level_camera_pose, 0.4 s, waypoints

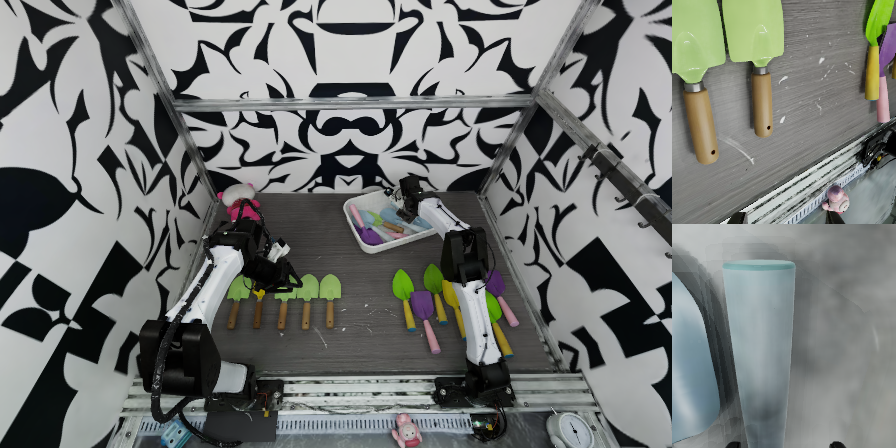R 289 842 742, 18 81 56, 62 -54 57, 41. L -117 712 354, 64 77 -1, 77 -64 1, 37. Camera 884, 0 78 63, 100 0 0
R572711435518581556562446557041 L471678339564577499577436501037

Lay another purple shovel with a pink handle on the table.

R562688424503583555574461555042 L471678339564577499577436501038
